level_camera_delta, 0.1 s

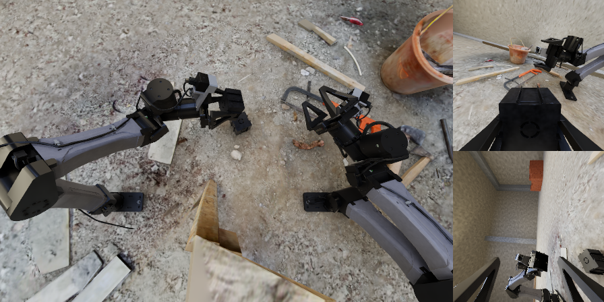R 237 442 235, -61 -8 79, -3 100 8, 92. L 9 478 235, 98 11 15, 17 -17 -97, 64. Camera 714, 0 98 20, 100 0 0

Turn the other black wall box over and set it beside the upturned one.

R558548512487514469466 L479536488486489539473
